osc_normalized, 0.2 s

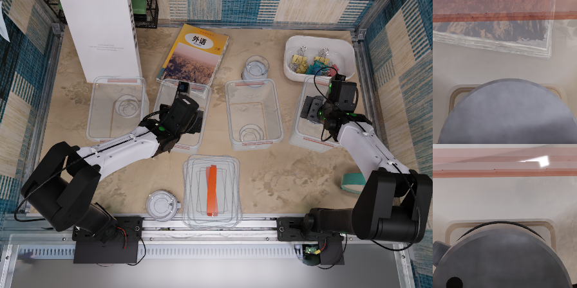R 370 -351 78, 54 -15 -83, -27 -96 0, 82. L 356 84 69, 65 -12 -75, -18 -98 0, 83. Camera 1 3 877, 30 -2 -96, 0 -100 3

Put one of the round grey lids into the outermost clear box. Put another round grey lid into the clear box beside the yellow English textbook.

[-0.003, 0.000, -0.045, 0.000, 0.000, 0.000, -0.73, -0.005, 0.003, -0.043, 0.000, 0.000, 0.000, -0.76]
